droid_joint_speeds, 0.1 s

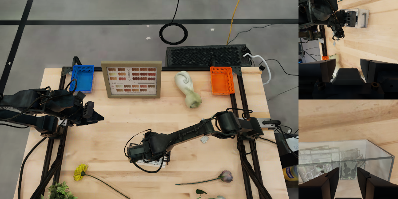R joints 14 133 104 -51 4 111, -109 18 39, 3 19 -98, 11 98 19, 27. L joints 1 47 51 -45 1 -89, -12 203 255, -4 -75 -66, 2 66 -75, 45. Camera -275 -10 1047, 40 2 -91, 1 -100 -1

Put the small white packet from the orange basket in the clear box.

[0.00, -0.20, 0.39, -0.62, 0.00, 0.00, 0.43, 0.00, 0.00, 0.00, 0.00, 0.00, 0.00, 0.43]
